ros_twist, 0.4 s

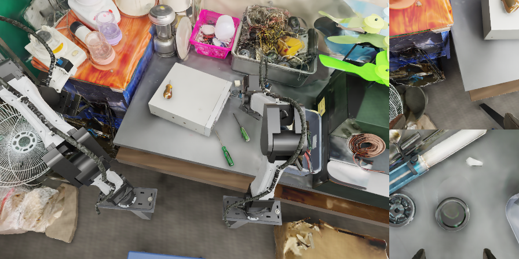R 414 -248 43, 40 -31 -86, -53 -85 5, 53. L 236 387 282, 53 -21 -82, -34 -94 2, 92. Camera -156 -18 884, 47 3 -88, 9 -100 2

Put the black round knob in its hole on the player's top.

right_twist: {linear: {x: -0.001, y: 0.000, z: -0.001}, angular: {x: 0.01, y: 0.01, z: -0.01}}
right_gripper: {position: 0.053}
left_twist: {linear: {x: 0.000, y: 0.000, z: 0.000}, angular: {x: 0.00, y: 0.00, z: 0.00}}
left_gripper: {position: 0.093}
